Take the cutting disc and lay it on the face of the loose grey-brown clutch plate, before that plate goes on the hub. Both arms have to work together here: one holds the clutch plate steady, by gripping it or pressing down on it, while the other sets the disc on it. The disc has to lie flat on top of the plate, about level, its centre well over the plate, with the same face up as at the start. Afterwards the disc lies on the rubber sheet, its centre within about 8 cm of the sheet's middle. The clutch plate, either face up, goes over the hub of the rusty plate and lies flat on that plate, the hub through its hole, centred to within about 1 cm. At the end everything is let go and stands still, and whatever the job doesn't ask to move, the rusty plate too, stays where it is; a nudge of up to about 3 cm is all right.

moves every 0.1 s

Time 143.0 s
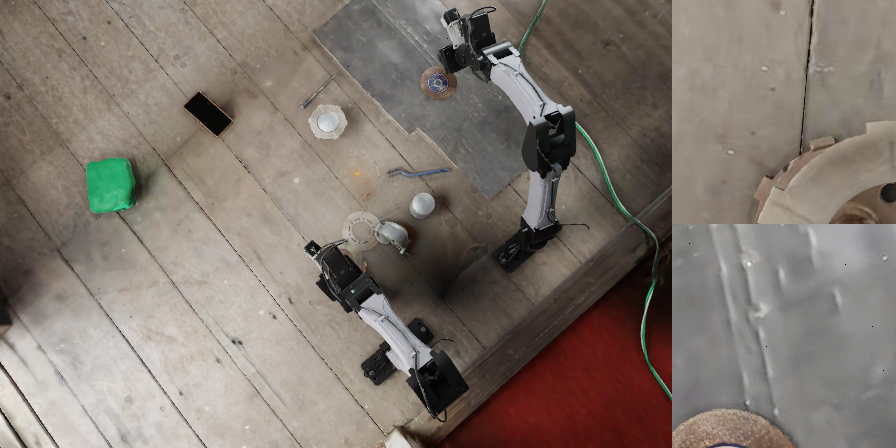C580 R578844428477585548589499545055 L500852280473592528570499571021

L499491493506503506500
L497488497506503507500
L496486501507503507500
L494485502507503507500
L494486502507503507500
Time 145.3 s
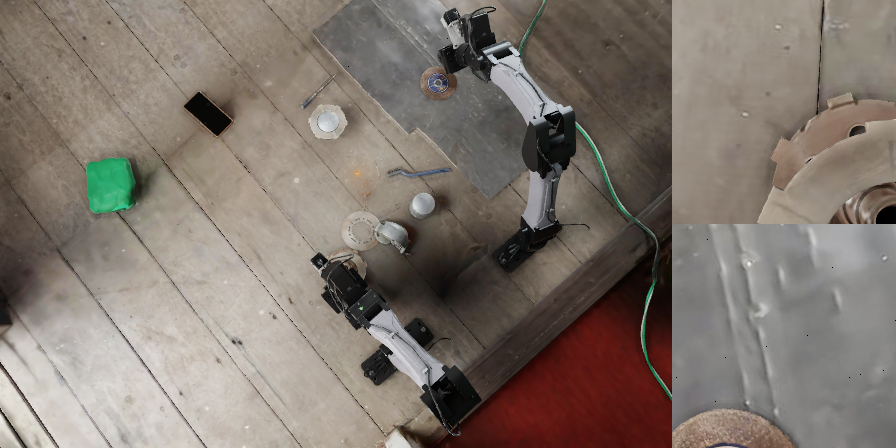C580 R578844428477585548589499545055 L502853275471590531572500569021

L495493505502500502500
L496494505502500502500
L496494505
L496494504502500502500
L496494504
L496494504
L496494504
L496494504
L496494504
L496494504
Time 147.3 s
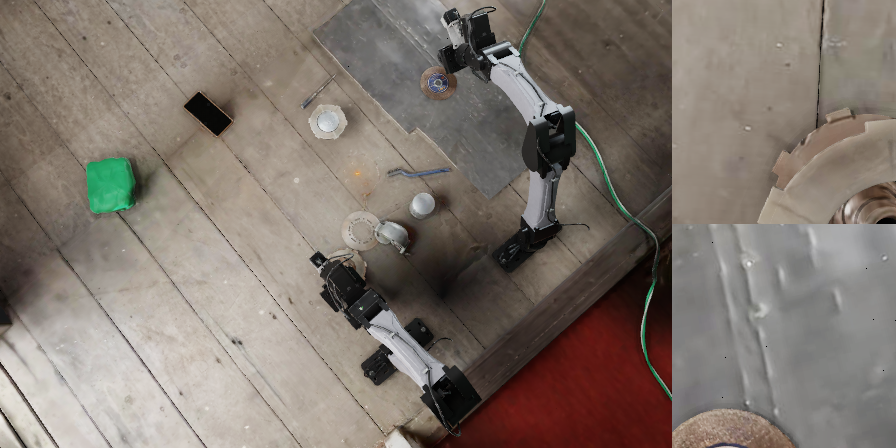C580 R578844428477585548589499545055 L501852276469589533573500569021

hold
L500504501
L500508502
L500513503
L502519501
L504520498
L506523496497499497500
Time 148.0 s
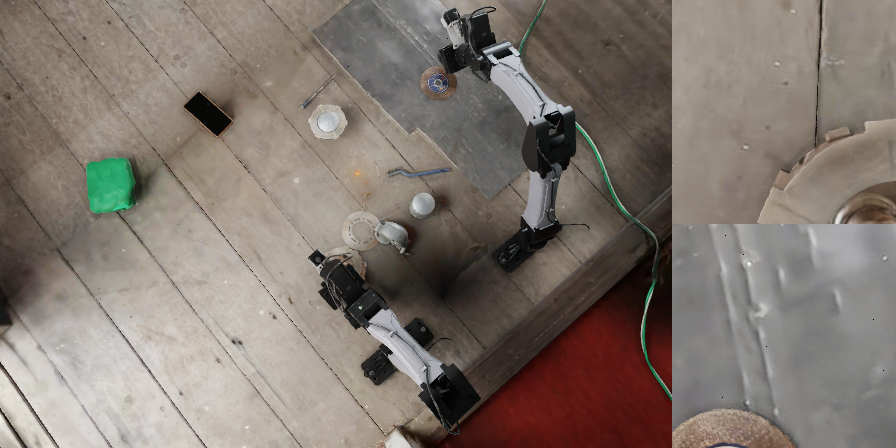C580 R578844428477585548589499545055 L499852278467588535573500569021

L505522496498499497500
L505523496498499497500
L506523495497499497500
L505522495497499497500
L505522495497499497500
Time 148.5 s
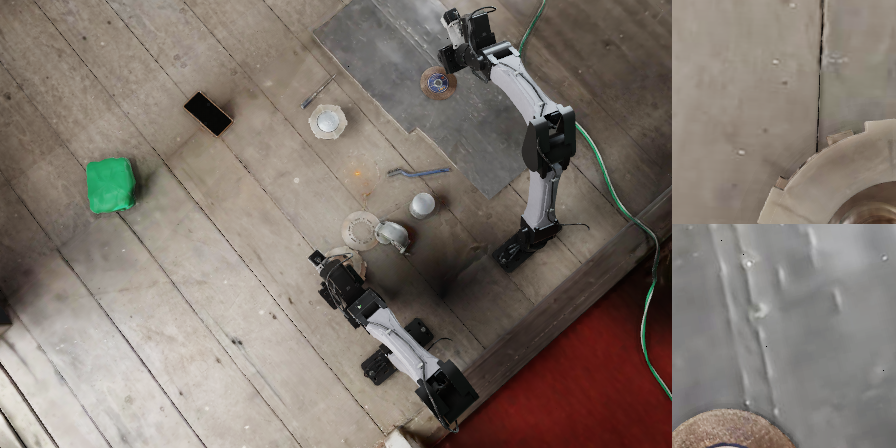C580 R578844428477585548589499545055 L499856278467587536573500568021

L506520495497499497500
L506518494497499497500
L506515494497499497500
L506515494497499497500
L507516493497499497500
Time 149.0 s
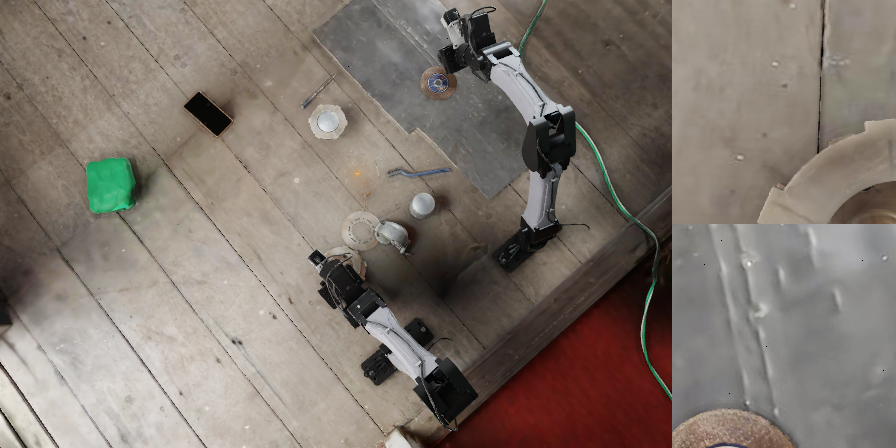C580 R578844428477585548589499545055 L499857278467587536573500568021

L507516493497499497500
L507516493497499496500
L507515493497499496500
L507514493497499497500
L507514493497499497500
L507515493496499496500
L507515493496499496500
L507514493497499496500
L507514493497499497500
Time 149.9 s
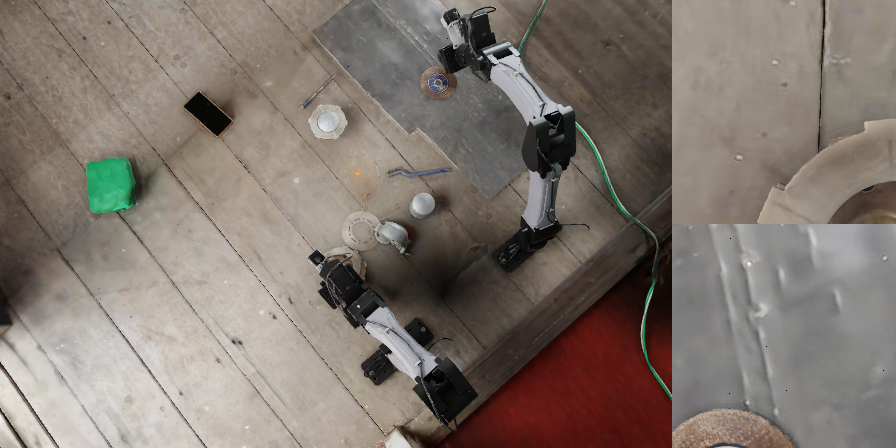C580 R578844428477585548589499545055 L499857278467587536573500568021

L507514493497499497500
L507514493497499497500
L507514493497499497500
L507514493497499497500
L506511494497499497500
L505509496498499497500
L505509496498499497500
L505509496498499498500
L504509496498499498500
L505509496498499498500
L505509495498499497500
L505509495498499497500
L505509495498499497500
L505509495497499497500
L505509495497499497500
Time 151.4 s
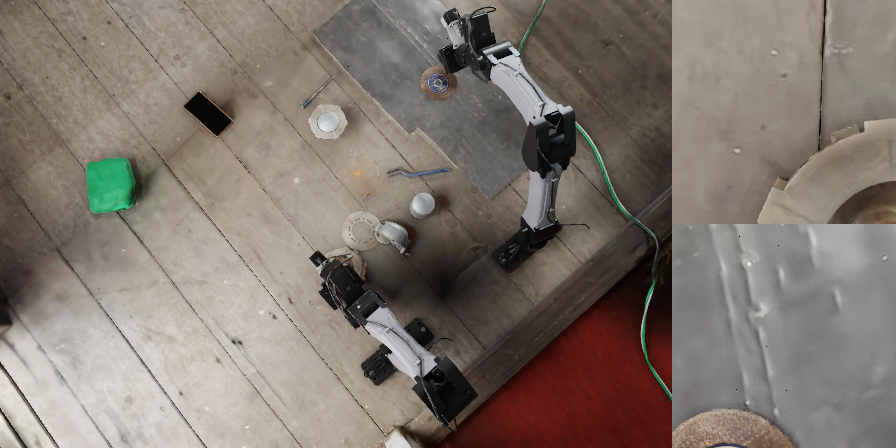C580 R578844428477585548589499545055 L500859278467588535573500568021

L504508495498499498500
L504508495498499498500
L504508496498499498500
L504506496
L503506497
L503506497
L504506497
L504506497
L504506497
L504506497
L504506497
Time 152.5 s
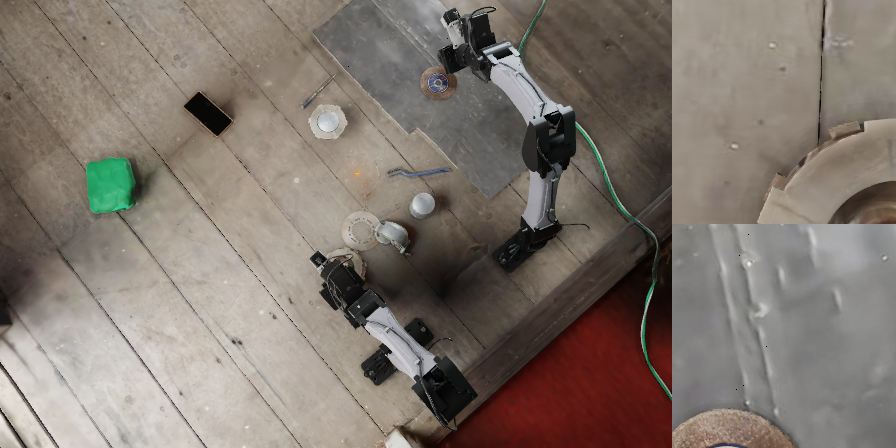C580 R578844428477585548589499545055 L500859277468588535573499568021

L503505497
L502504497
L501503498
L501502498
L501502499
L500502499
L500502499
L500502499
hold
L500503499
L500506499
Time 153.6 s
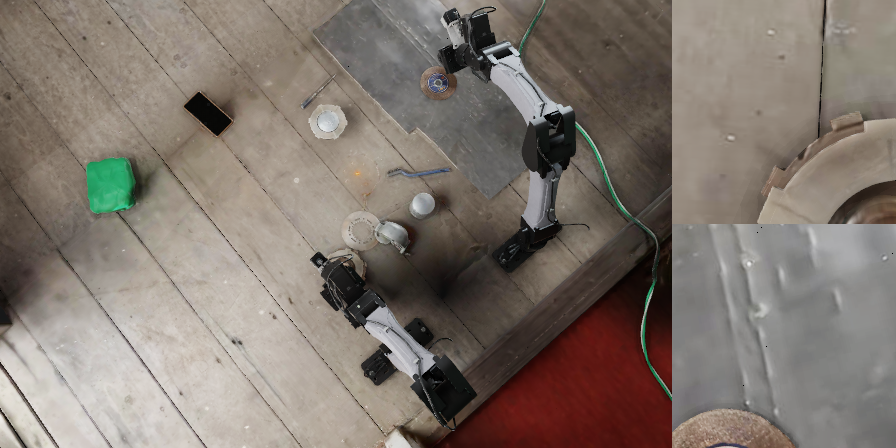C580 R578844428477585548589499545055 L501861277469589534573499569021

L500507499
L500508499
L499507501
L498506501
L498506502
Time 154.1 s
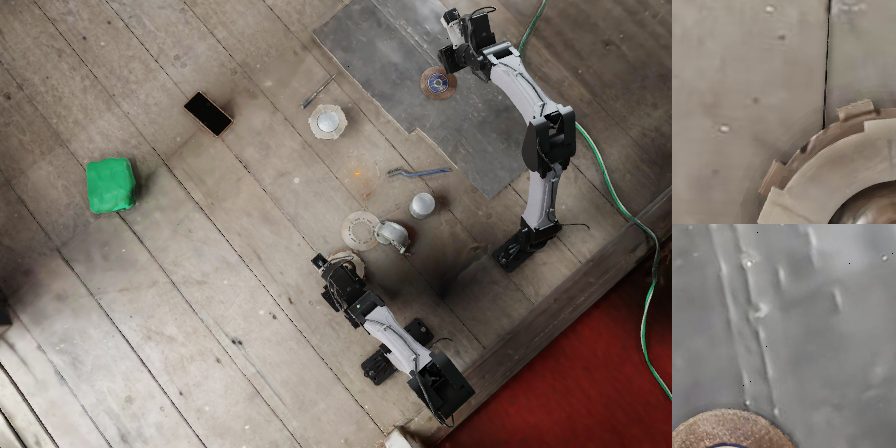C580 R578844428477585548589499545055 L502864276470590533573499569021

L498506502
L498504502
L498501502
L498499502
hold
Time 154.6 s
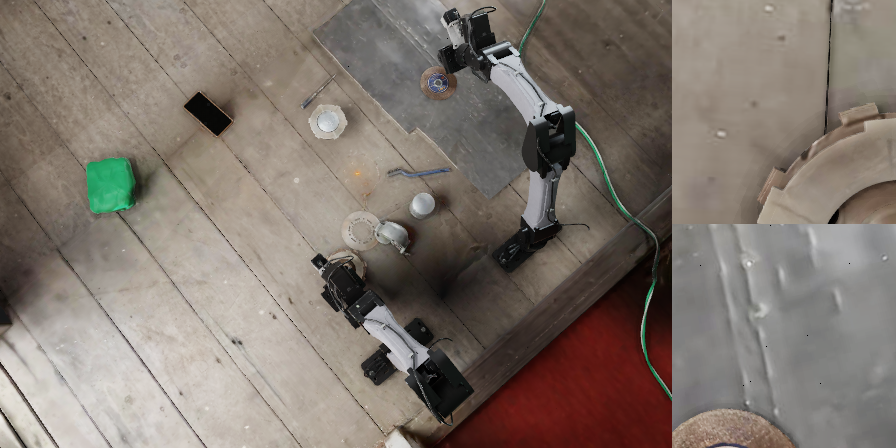C580 R578844428477585548589499545055 L501866276469589533573499569021

hold
hold
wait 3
L500500499500500500514
L500500499500500500509
hold
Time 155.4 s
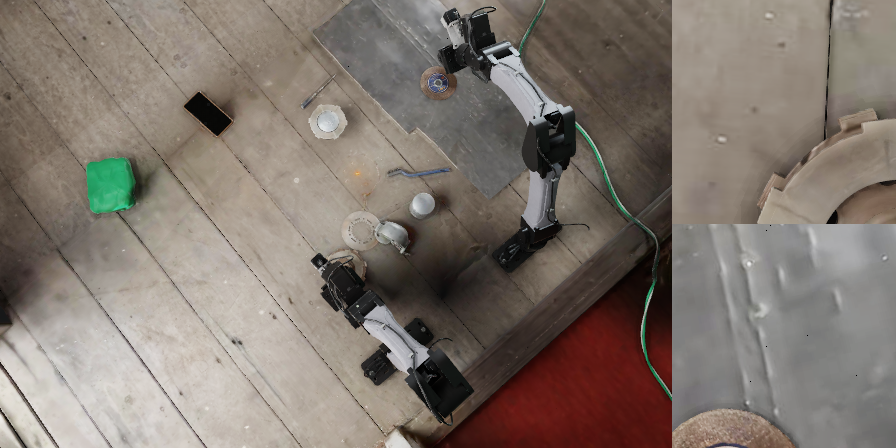C580 R578844428477585548589499545055 L501865277469589534573499569031

hold
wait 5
L501496500
L500492501
L497483504
L492473508
